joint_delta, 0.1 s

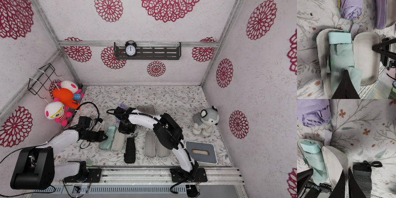R joints 54 124 97 -53 -8 60, 247 83 53, 2 23 -97, -8 -97 -23, 7. L joints 0 72 28 -30 33 1, 214 209 46, 23 -55 -80, -18 -84 52, 0. Camera -140 -68 862, 65 -1 -76, 0 -100 0

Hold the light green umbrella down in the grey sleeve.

R516548601398535520498 L494511490505481499500
